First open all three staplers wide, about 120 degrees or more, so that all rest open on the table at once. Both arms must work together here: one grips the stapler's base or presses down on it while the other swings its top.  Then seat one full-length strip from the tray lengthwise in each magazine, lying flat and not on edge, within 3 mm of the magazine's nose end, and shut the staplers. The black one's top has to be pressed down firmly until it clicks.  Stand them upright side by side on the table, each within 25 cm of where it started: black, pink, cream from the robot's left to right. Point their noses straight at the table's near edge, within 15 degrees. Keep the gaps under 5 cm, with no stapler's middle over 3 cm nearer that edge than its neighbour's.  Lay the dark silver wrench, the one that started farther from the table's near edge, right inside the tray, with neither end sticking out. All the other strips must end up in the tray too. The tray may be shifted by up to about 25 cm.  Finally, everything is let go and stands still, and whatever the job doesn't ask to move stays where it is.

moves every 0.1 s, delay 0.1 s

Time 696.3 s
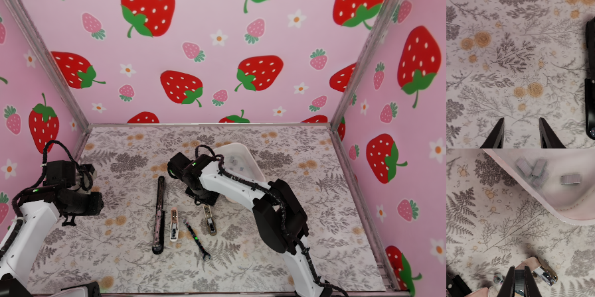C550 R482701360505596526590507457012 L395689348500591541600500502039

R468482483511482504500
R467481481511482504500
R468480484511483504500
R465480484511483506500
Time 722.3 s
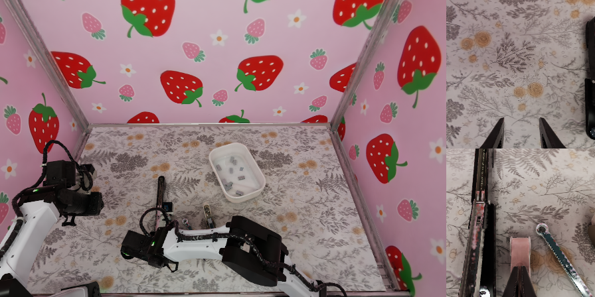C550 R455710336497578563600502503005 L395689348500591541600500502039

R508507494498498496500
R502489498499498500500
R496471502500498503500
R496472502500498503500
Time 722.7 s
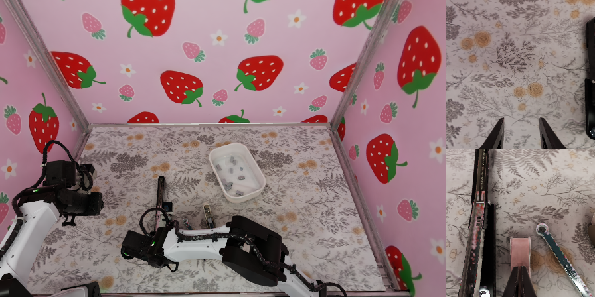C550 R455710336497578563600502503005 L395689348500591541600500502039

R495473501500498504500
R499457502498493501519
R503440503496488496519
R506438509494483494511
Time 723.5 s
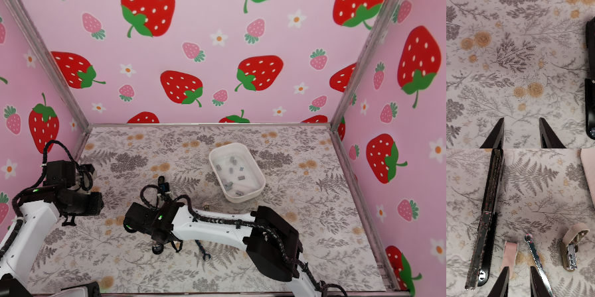C550 R460695341495585553597492522024 L395689348500591541600500502039

R525486518490473487500
R525483517490473488500
R526483517490473488500
R525482518490473488500
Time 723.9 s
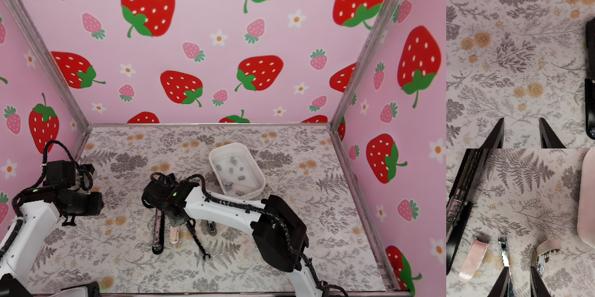C550 R470696349500592540588481544024 L395689348500591541600500502039

R523482519490472488500
R523483519489472488500
R525489518488473487500
R516496523490471489500
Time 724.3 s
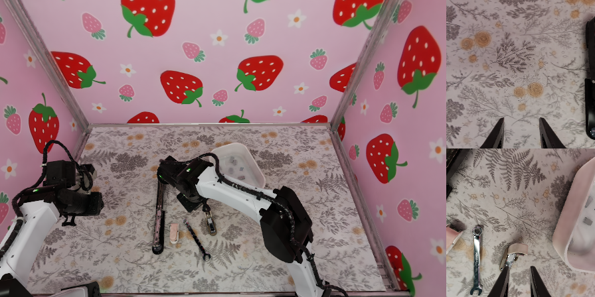C550 R478691357503595531574477564024 L395689348500591541600500502039

R508500527492469492500
R511501526493467496500
R518499523494466499500
R525497521494466501500
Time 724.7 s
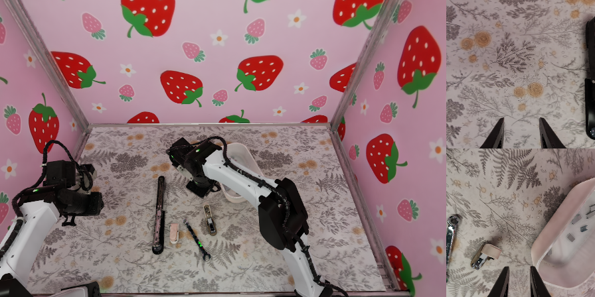C550 R483692367503597524553479582024 L395689348500591541600500502039

R527497521494466503500
R526496519494465504500
R525495518495465505500
R524494517495465506500
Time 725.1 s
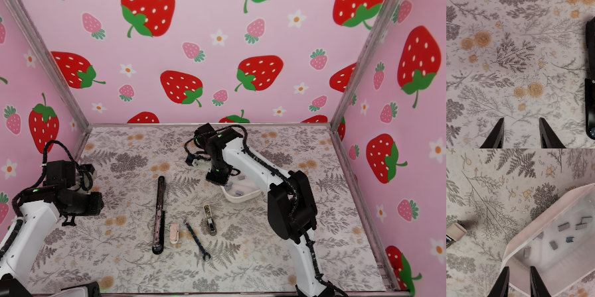C550 R495693376497599516530486594024 L395689348500591541600500502039

R523493517494465506500
R521494520495465507500
R521498521495466507500
R520505519494471505500
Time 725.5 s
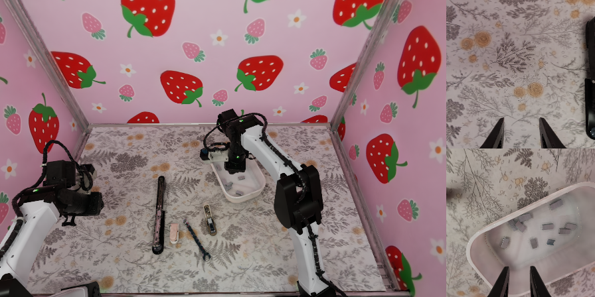C550 R505691385488599511503490599024 L395689348500591541600500502039

R518508516494477504500
R509507507495484503500
R503513499493489502500
R499515497493492502500
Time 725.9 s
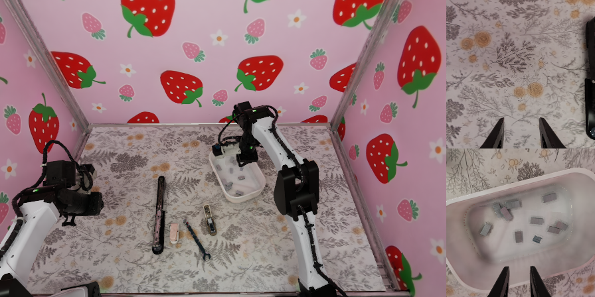C550 R512694393484599505486493599024 L395689348500591541600500502039

R497516499494494502500
R497517498494496501500
R498513498495497501500
R498509499496498501500
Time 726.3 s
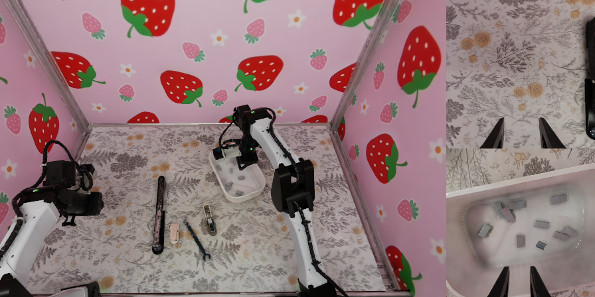C550 R512700394485599499482498598024 L395689348500591541600500502039

R499507499496498501500
R499507499496498501500
R500508499495499501500
R500508497495499501500
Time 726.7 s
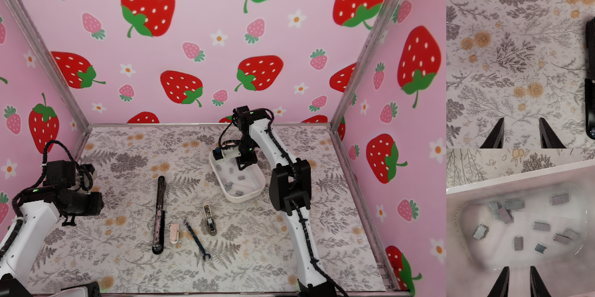C550 R512702395485599498481499598024 L395689348500591541600500502039

R500505496496499501500
R499503494496498502500
R499501495497498502500
R498500495497498502500
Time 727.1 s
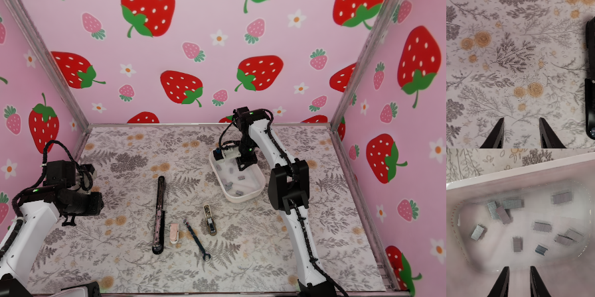C550 R512703395485599497481501598024 L395689348500591541600500502039

R498501495497499502500
R498501495497499502500
R499501496
R499501497
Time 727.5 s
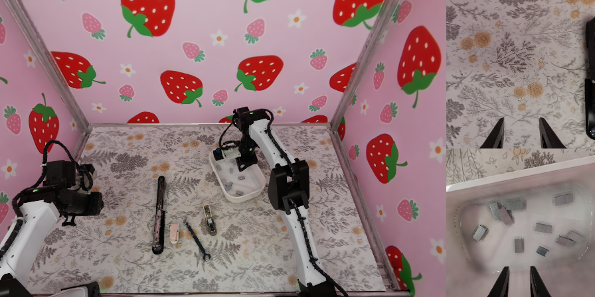C550 R512703395484599495481502598024 L395689348500591541600500502039

hold
hold
hold
hold
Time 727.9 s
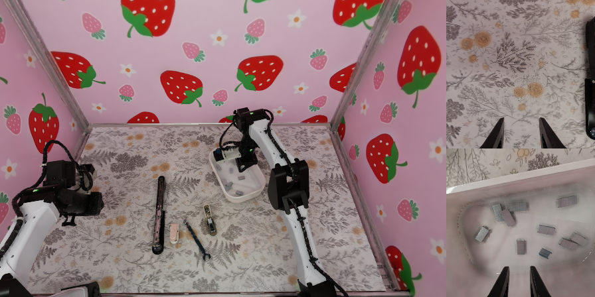C550 R512704394484598494480503598024 L395689348500591541600500502039

hold
R500512504502499500500
R499522506504498501500
R499529507504497501500
R499521510507497502500
R498507513509498502500
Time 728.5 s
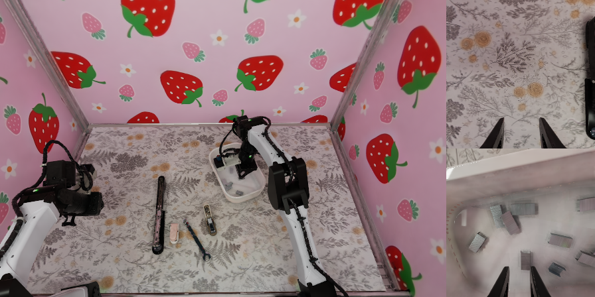C550 R512714393485598490479507597024 L395689348500591541600500502039

R499502509507499502500
R500497505505500501500
R500496502504500501500
R501496500
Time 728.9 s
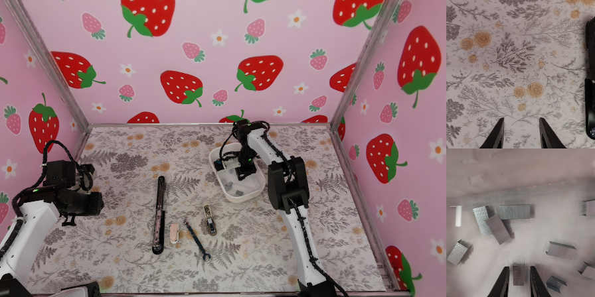C550 R512719394484598492477504597024 L395689348500591541600500502039

R502497499502500500500
R501493500
R501495500
R502497499
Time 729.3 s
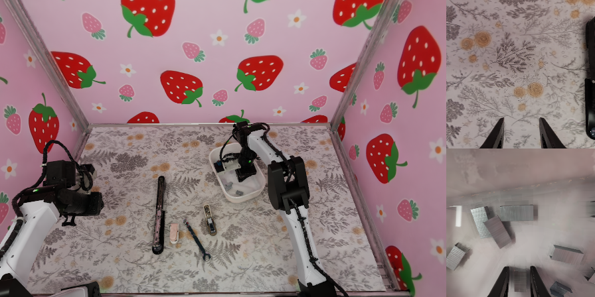C550 R512720394484598492477504597024 L395689348500591541600500502039

R502497499
R502496499
R502496499
R502496499
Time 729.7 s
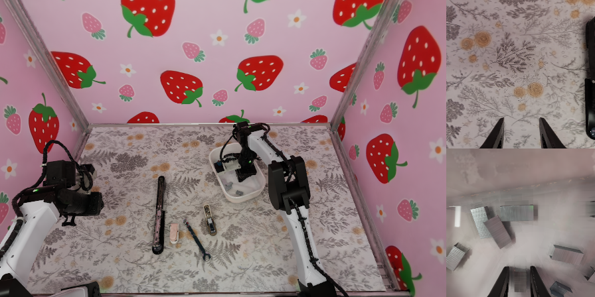C550 R512720394484598493477504597024 L395689348500591541600500502039

R502496499
R502496499
R501496499
R501496499
R501496499
